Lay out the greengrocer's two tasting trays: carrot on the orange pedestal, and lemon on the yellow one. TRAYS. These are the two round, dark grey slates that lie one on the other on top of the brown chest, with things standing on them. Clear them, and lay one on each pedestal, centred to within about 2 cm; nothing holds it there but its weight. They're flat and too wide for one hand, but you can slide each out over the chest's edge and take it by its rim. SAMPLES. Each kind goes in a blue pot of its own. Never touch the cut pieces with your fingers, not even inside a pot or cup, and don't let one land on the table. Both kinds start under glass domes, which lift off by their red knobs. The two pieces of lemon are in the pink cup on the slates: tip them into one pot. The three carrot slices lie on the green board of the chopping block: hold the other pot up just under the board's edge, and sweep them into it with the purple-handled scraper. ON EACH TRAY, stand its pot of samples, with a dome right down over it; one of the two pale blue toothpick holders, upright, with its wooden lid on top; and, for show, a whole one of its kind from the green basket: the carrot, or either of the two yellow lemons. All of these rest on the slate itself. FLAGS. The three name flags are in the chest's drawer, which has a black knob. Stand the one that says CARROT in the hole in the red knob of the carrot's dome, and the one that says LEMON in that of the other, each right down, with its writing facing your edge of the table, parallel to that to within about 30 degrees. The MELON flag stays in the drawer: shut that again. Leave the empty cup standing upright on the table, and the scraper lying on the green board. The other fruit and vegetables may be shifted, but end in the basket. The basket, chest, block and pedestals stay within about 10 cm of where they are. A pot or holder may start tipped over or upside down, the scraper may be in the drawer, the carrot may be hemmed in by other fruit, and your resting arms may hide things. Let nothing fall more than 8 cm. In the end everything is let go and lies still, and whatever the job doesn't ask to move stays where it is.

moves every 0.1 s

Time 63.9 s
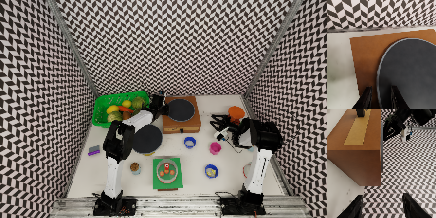C551 R571698386413497549503400498057 L506694409532565569595479476027

L529516495
L528516497498498502500
L528516497497498502500
L528516495497498502500
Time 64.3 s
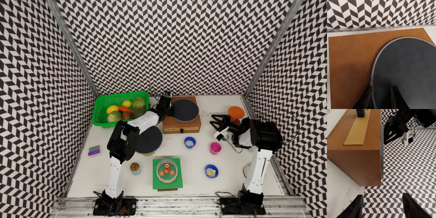C551 R571698386413497549503400498057 L514694407531564570595480476027

L528516495497499502500
L528517495497499502500
L528517495497499502500
L519517497496499501500
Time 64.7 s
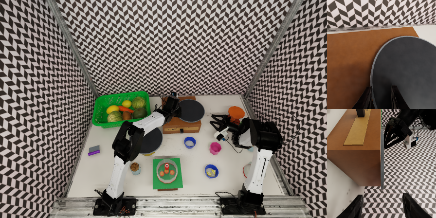C551 R571698386413497549503400498057 L523694406531564570595480475027

L511518498496499501500
L505503503498499500500
L505488507501499499500
L493472510
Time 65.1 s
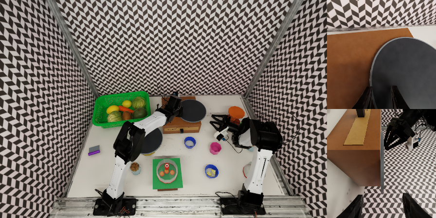C551 R571698386413497549503400498057 L525691406532563570595479476027

L480462512
L481471508
L485478506
L492485504
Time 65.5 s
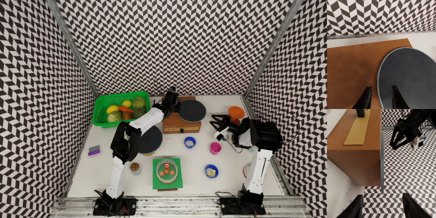C551 R571698386413497549503400498057 L521684408531563571595479477027

L498493501
L500495500
L500494501
L500493502
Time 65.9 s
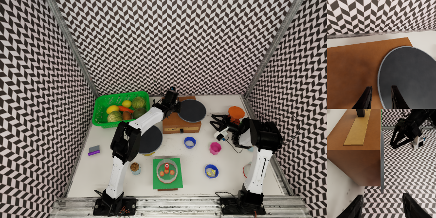C551 R571698386413497549503400498057 L521684408531564570595480477027

L500494502
L499496502
L498499501
L498500501
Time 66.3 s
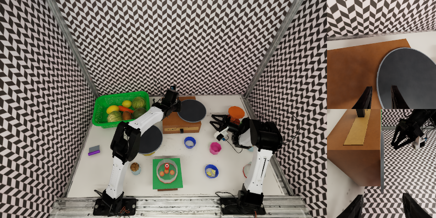C551 R571698386413497549503400498057 L521683408532564570595480476027

hold
hold
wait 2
R493500512
R485499525
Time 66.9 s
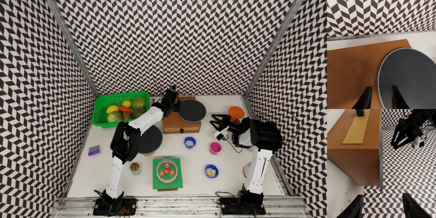C551 R570697388413496549502400496057 L521683408532564570595480476027

R487501524
R478508522497501501500
R474516519494503502500
R474516519494503501500
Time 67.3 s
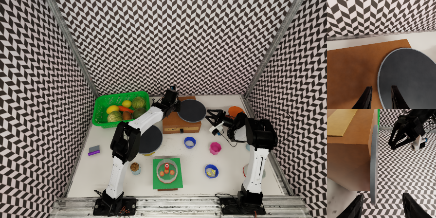C551 R563695394412495547502400494057 L521683408532564570595480476027

R477513517495503501500
R490512513495504501483
R498513509495504500483
R501514506495503500490
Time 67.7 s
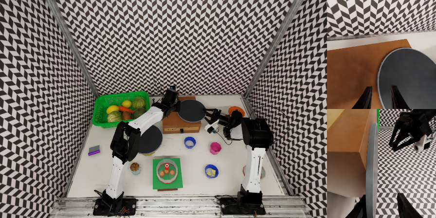C551 R558695397412495548503400495041 L521683408532564570595480476027

R501514504496502500500
R501512503496502500500
R500512503497502500500
R500510502497502500483
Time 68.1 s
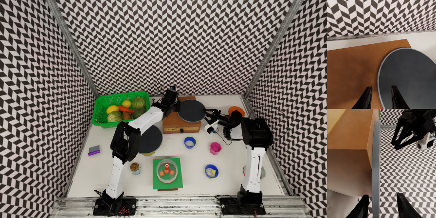C551 R559697398413496549503400497037 L521683408532564570595480476027

R500507502498501500483
R499503501499500500491
hold
hold
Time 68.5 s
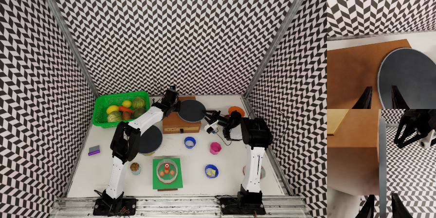C551 R559698398413497550503400498024 L521683408532564570595480476027

hold
R500499499500500500476
R500499499500500500476
R500499499500500500492
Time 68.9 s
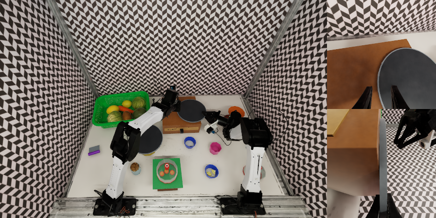C551 R559698398413497550503400498006 L521683408532564570595480476027

R500499499500500500495
R500499499500500500495
R500499499500500500495
R500487499
R501475499
R501464499
R501454498
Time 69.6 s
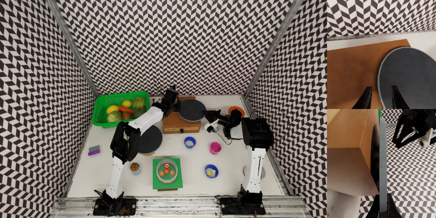C551 R559695398413498550503400501007 L521683408532564570595480476027

R501459498504500500495
R501471498504500500495
R501484498
R501488498
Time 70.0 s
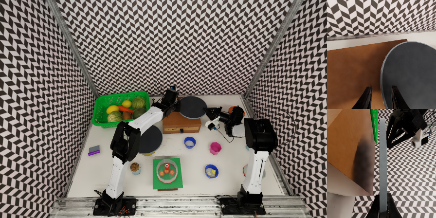C551 R559690398413498550503400501007 L521683408532564570595480476027

R501487498503500500495
R501486498504500500495
R501486498504500500495
R501487498503500500495
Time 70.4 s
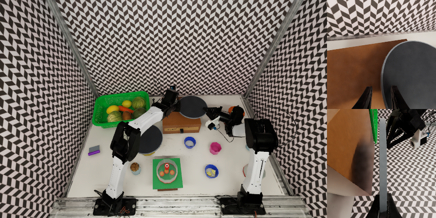C551 R559688398413498550503400500007 L521683408532564570595480476027

R501491499
R501496499
hold
L500502499
L500502499
L500502500
L500502500
L500502500
L500502500
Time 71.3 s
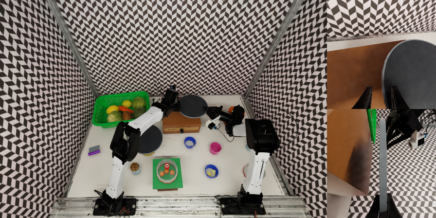C551 R559686398413497550503400499007 L521682408532563571595479476027

L500502500
L500502500
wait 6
L488491491
L476481483
R507499498500506500495 L461472472499500502500
R514500495500512500495 L453464468498501504500
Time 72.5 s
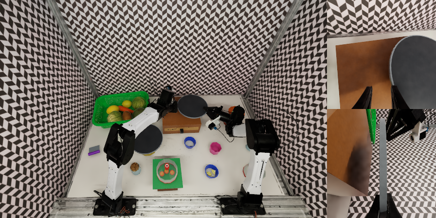C551 R559686397414497550503400499007 L513678403531565570595479477027

R523499493499519501495 L449465462496504508500
R530496495500525500495 L448474457493507512500
R534493498501528500495 L445489449488509517500
R535492499501529500495 L443501443485510520500
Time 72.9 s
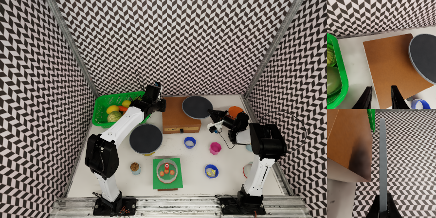C551 R566686393426498567503400500007 L496664392527569567596487475027

R535492500501530500495 L446506442486509518500
R537494500500530500495 L450506443488508514500
R537493499500531500495 L468507459491506509500
R538493499500531499495 L485507476494505506500
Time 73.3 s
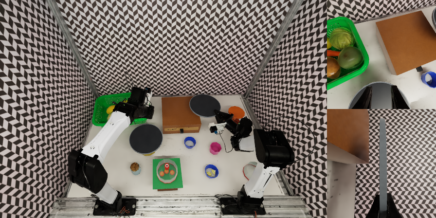C551 R575683391446498584503400500007 L482662378522577560596495471027

R539493499500531499495 L497509489496504504500
R538495499500531499495 L500512494496503503500
R538498499498531499495 L500511496497503502500
R535501498497530500495 L501510496497502502500
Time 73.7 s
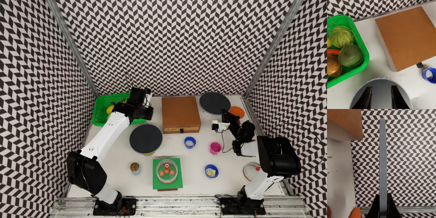C551 R585680390472497596503400498007 L482663376522578558595496469027

R534502497497530499495 L501508497497502502500
R534503496497530499495 L500505499
R532505496497529499495 L501504500
R531505496497527499495 L501503501
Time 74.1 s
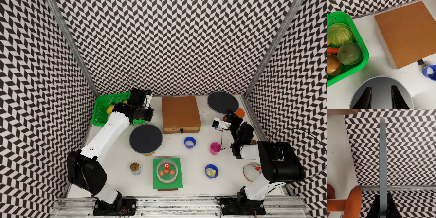C551 R593679389498498600502400498007 L481664375522579557595497468027

R528506496497525499495 L501502501
R526506495497523499495 L501502501
R522505495498521499495
R521505494498520499495
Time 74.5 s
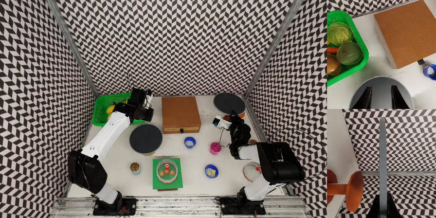C551 R600680388518500598502400500007 L482665375521580556595497468027

R519505495498518499495
R518506495498518499495
R516507496498517499495
R515508496498516499495
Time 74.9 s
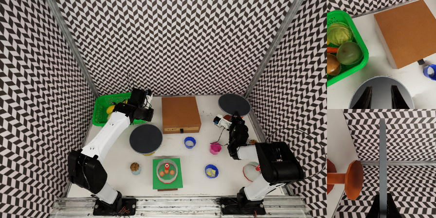C551 R604680386532501595501400500007 L482665375521580556595497468027

R514512498498515500495
R513515499498514500495
R511517500498512499495
R509513501500511499495
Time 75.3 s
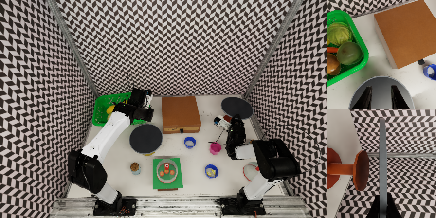C551 R608685385543504590501400504007 L482665375521580556595497468027

R507510502502509499495
R505510502503507500495
R503511503503505500495
R502512503503503500495
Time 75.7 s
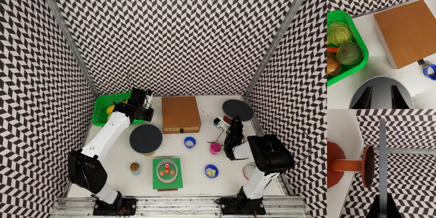C551 R609690384548505588501400505007 L482665375521580556595497468027

R501512503503502500495
R500512502503502500495
R500511502503502499495
R500511501
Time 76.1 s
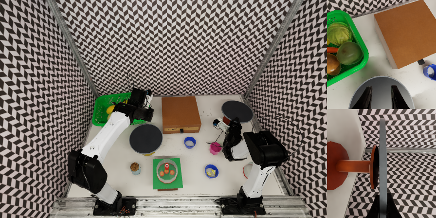C551 R610694385549504587501400504007 L482665375521580556595497468027

R500507501
R500503501
hold
R499503501
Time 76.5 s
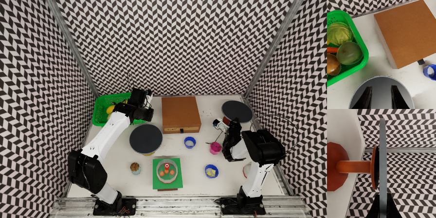C551 R610694385549502587501400502007 L482665375521580556595497468027

R499504500
R499505501
R500505501
R500503501
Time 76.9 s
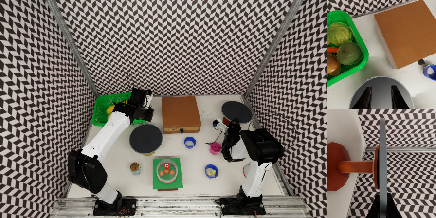C551 R609695385549502587501400502007 L482665375521580556595497468027

hold
hold
hold
hold
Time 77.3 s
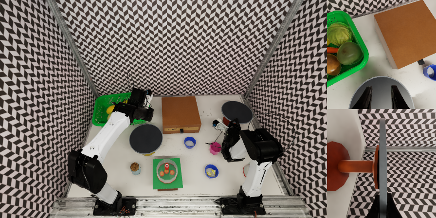C551 R609695385550502587500400502007 L482665376522580556595497468027

hold
hold
hold
R500500500499499501540 L489509511497496500479
R500500500499499501540 L478519522493492500479
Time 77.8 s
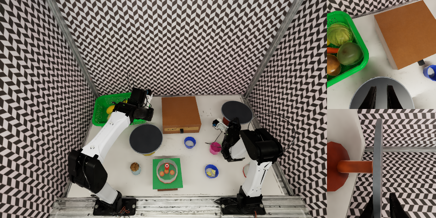C551 R609695385550501587500400501031 L481665377521580556595497469009

R500500500499499500530 L464531535487487500491
L454540540483483501500
L451543539481482500500
L451543536480482500500
